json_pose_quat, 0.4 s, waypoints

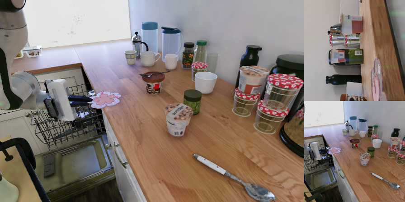R 406 103 3, 64 -76 0, 0 0 -100, 4. Camera 129 -542 384, 62 59 -51, 68 -73 -2
{"arm": {"position": [0.406, 0.103, 0.003], "rotation": [0.243, -0.242, 0.663, -0.666], "gripper": 0.004}}

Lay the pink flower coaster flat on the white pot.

{"arm": {"position": [0.411, 0.054, 0.083], "rotation": [0.240, -0.242, 0.663, -0.666], "gripper": 0.000}}
